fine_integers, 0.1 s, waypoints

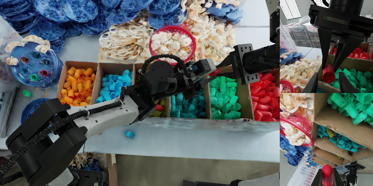R 351 -187 253, 16 55 -82, -89 -28 -36, 18. L 339 -153 258, 44 -89 -12, -90 -42 -16, 35. Camera 60 1 777, 36 7 -93, 9 -99 -4
35134,-18684,25312,-21239,14125,2388,1785,33872,-15338,25805,15886,-11795,15615,3543

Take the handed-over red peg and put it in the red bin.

34681,-19228,26312,-21268,14137,2250,1402,33284,-14387,25805,16024,-11911,15359,3638
